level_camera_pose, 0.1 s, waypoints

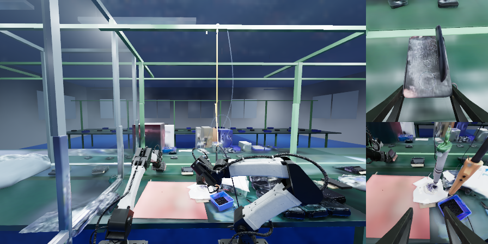R 121 362 632, -1 47 88, 100 0 1, 56. L -232 519 1061, 3 68 73, 100 0 -4, 79. Camera 562, 0 6 100, 100 0 0
R530591408499547588600500501056 L442630515503568573600500496079

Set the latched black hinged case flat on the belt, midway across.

R530591408500547588600499500056 L442630515503568574600500496060
